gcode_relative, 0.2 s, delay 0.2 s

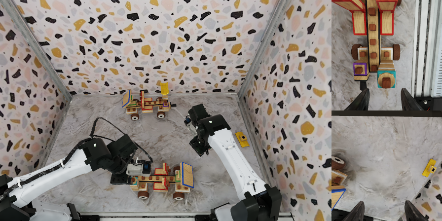R 265 -249 204, 27 -11 -96, 56 -79 25, 59. L 142 56 172, 0 -25 -97, -100 3 0, 45. Camera -118 -107 907, 63 2 -77, 0 -100 -3

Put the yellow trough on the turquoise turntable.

T1 G91 G1 X23.0 Y-26.8 Z-6.7 A-0.3 B-5.1 C-14.5 S59.7
T2 G91 G1 X0.0 Y-2.9 Z0.3 A0.8 B-3.2 C-1.0 S45.6
